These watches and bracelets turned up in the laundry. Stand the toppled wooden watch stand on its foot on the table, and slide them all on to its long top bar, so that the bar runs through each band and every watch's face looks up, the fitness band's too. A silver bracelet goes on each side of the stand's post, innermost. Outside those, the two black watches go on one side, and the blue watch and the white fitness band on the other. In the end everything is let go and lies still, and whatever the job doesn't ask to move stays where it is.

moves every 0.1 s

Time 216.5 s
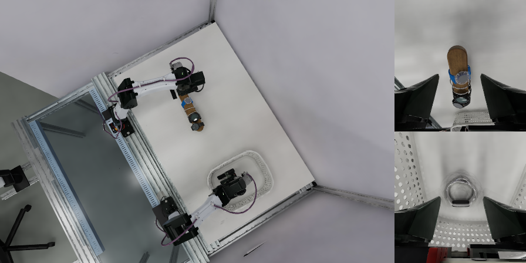C582 R549838227542587526551501414085 L485818347491597523592500538085

R505516503
R504517502
R504516502
R503514502
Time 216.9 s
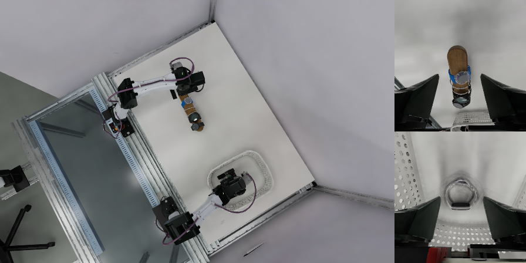C582 R550840228542587526551501414085 L485818347491597523592500538085

R503511502
R503509502
R503509501
R502509501499500500465
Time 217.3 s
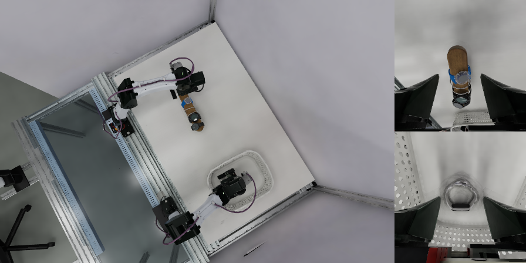C582 R550841228542587526551501414081 L485818347491597523592500538085

R502509501499500500465
R502508501499500500474
R501506501499500500487
R500506500499500500487
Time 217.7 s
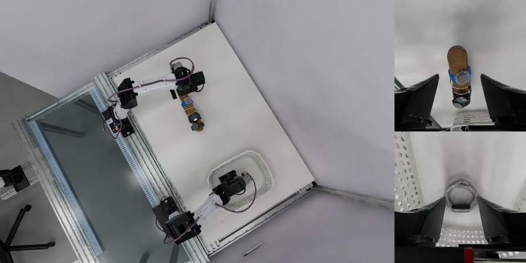C582 R550841228543587526551501414064 L485818347491597523592500538085

R500506500499500501487
R500506500
R499506500
R499506500
R499506499
R499506499
R499506499
R499506499
R499506499
R499506499
R499506499
R499506499
R499506499
R499506499
R500501500500500500490
R501496500500500498490
R503485502502500495490
R505474503504500492490
R507463503505500491490
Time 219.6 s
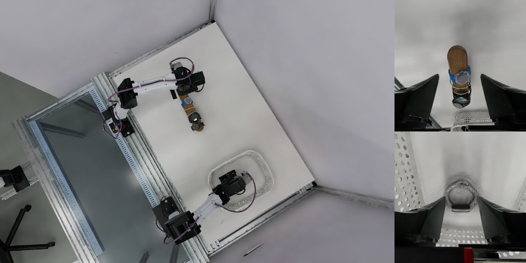C582 R551841228544586526551500414064 L485818347491597523592500538085

R508452503506500491490
R508442502505500492490
R507437500503500494490
R505435502502499496490
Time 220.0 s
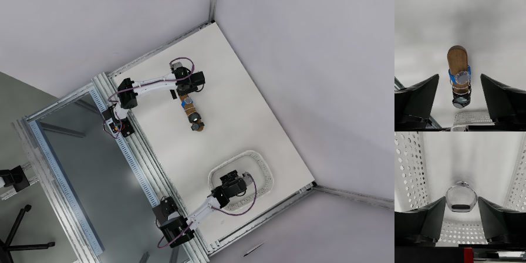C582 R553830229549582529551500414064 L485818347491597523592500538085

R501437501502499497490
R490438507501498500490
R481438514500496501490
R473444523500495502490
